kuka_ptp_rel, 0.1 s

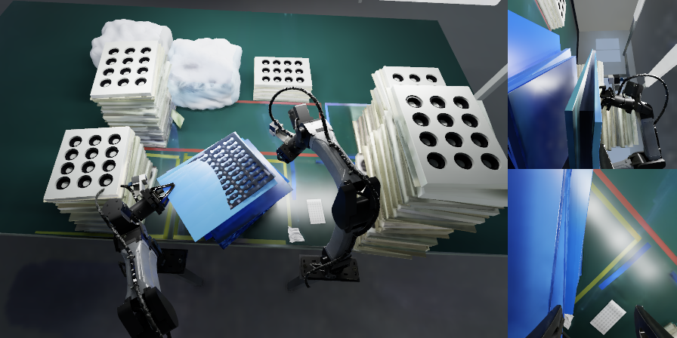R joints 20 105 95 -61 -10 -26, 379 -139 321, 23 26 -94, 74 -67 0, 59. L joints 31 28 2 19 75 -82, 213 250 337, 72 -69 -3, 0 -4 100, 15. Camera -139 -22 1142, 48 0 -88, 4 -100 2

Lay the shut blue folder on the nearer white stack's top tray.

R: GRIP(58.4)
L: PTP_REL {A1 0.09, A2 0.57, A3 -0.18, A4 0.92, A5 0.08, A6 -0.31}
L: GRIP(0.0)
